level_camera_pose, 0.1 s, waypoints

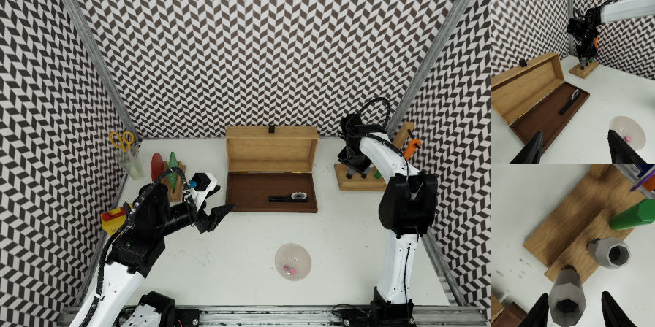R 388 756 596, 32 91 24, 68 -4 -74, 50. L -68 574 355, 79 26 56, 58 1 -82, 64. Camera 879, -1 77 63, 100 2 0
R597689399532591524568496426050 L483643339579526556558501418064

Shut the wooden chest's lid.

R592676399532590528568499427050 L483644339579525556558501418065
